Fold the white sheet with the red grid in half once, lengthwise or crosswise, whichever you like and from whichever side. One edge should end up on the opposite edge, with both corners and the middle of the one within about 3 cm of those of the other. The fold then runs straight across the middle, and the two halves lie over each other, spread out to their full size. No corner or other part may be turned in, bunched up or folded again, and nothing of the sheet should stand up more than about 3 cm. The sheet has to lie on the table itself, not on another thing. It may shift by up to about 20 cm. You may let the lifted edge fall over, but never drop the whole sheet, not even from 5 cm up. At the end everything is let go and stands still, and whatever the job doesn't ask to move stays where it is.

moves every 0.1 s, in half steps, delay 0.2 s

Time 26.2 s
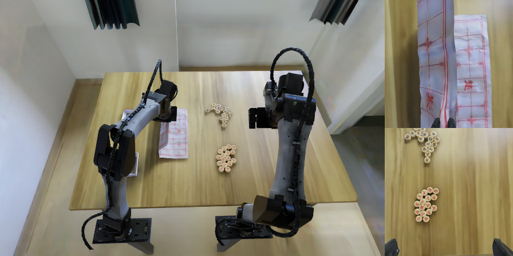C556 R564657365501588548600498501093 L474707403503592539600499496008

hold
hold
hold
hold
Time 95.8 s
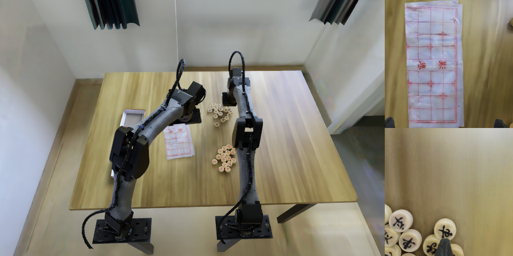C556 R552729443498595533600501502000 L493700395494592538599501513092

hold
hold
hold
hold
hold
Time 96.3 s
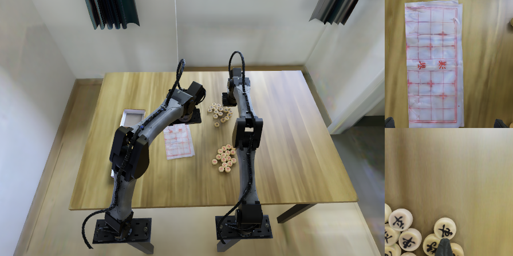C556 R552729443498595532600501502000 L493700395494592538599501513092

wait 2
R500506503
R500512503
R501514504
R501520501
R500524500
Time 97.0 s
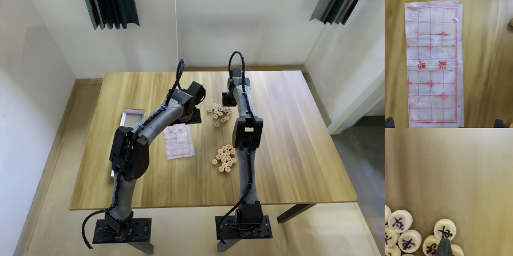C556 R552729443498594533600501502000 L493700395494592538599501513092

R499524499
R500514500
R501514499
R500514497
